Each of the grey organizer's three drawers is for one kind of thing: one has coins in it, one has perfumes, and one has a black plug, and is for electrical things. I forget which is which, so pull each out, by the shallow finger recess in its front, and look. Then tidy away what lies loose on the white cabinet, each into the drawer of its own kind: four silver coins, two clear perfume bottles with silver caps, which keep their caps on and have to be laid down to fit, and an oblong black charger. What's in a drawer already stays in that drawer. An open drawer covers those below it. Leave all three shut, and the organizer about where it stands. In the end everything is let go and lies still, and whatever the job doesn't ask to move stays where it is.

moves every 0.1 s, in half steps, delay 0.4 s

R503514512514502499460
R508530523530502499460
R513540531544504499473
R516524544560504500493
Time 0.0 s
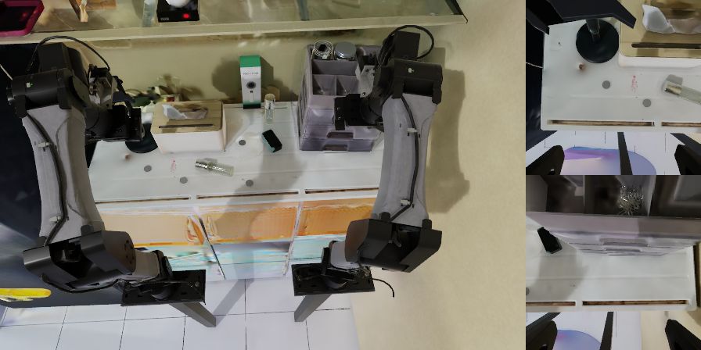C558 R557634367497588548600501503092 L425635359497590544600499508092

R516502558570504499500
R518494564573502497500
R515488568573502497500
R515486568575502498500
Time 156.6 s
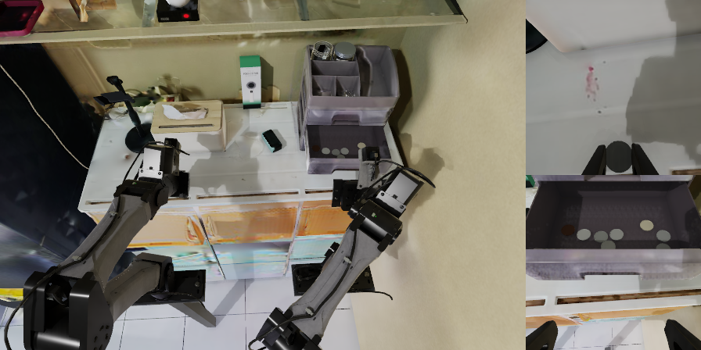C558 R561665344502562578600499498091 L448684358498578562599509491022

L572440542517522512500
L574438542517524512500
L553452536513518511500
L549454533511516511500
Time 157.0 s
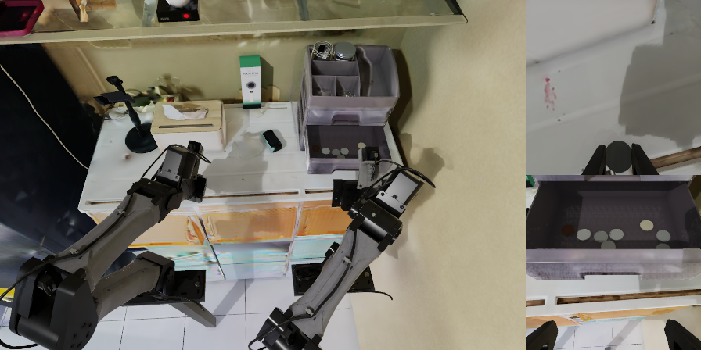C558 R561665344502562578600499498091 L460684358505578562596514475022

L557452532511518513500
L573446534511524513500
L557454530511520511500
L553456530511518511500
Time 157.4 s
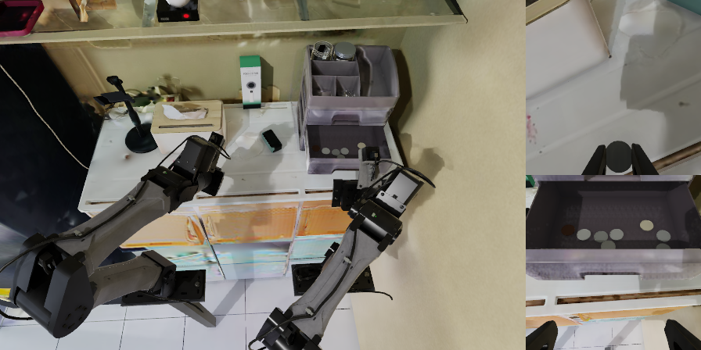C558 R561665344502562578600499498091 L471678361510577563591518464022

L557458528509520513500
L575452530509524513500
L559458528509520511500
L558458526509520511500
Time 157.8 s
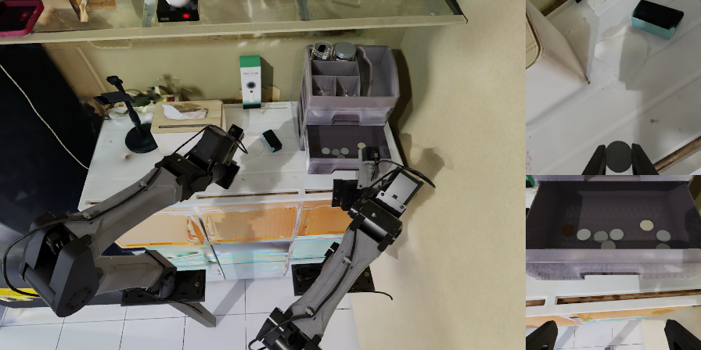C558 R561665344502562578600499498091 L481673364515576563585522453022

L562460524509522513500
L578454528509528513500
L562462524509522511500
L562464522509524511500
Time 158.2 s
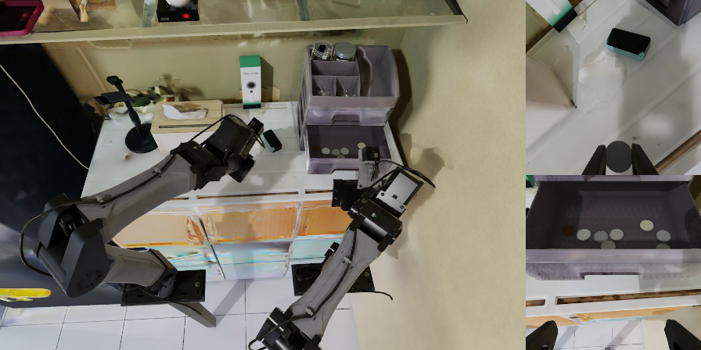C558 R561665344502562578600499498091 L492668366520576562578526443022

L568464521507526511500
L584458523507532511500
L568466519507526507500
L567470517507528509500
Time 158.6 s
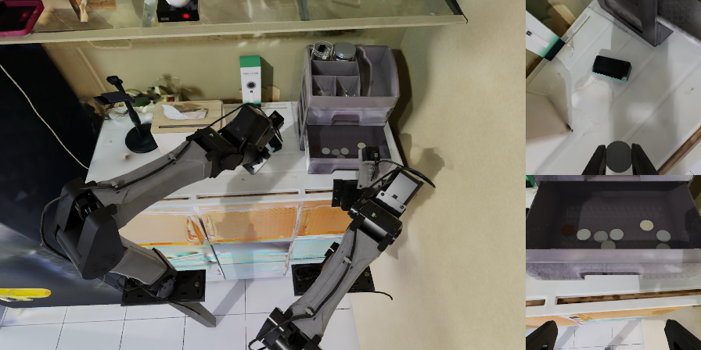C558 R561665344502562578600499498091 L503662369524576561570530435022

L573474518505530511500
L590468523505536511500
L571478515505530509500
L569488513503530510500
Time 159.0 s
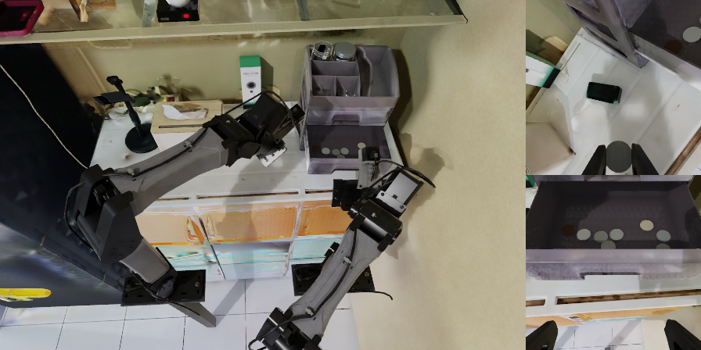C558 R561665344502562578600499498091 L513657371528576559560535428022

L575492514503532512500
L594490520503536512500
L599504518503538514500
L595516512502540518500
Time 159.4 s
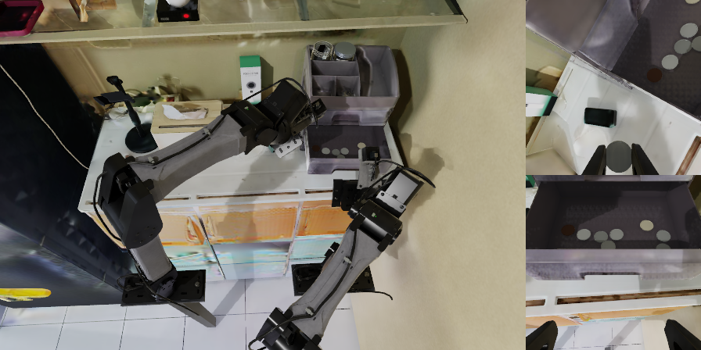C558 R561665344502562578600499498091 L524653373532576556548538421022

L589524511500540518500
L588536509502540518500
L584544507502538516500
L584552505502538516500
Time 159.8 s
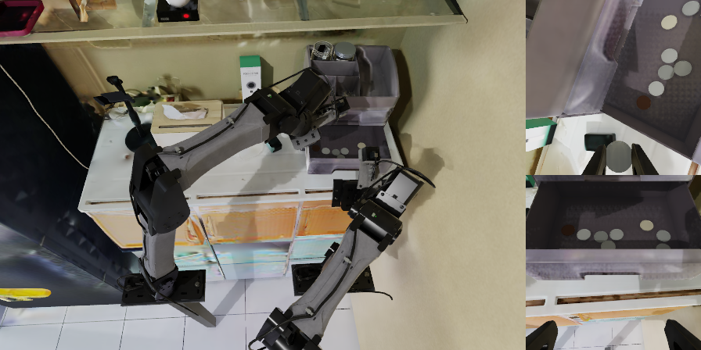C558 R561665344502562578600499498091 L539652377537577552532541415022

L564542503501530512500
L555542508503524506500
L545542513506520501500
L548538519508516497500
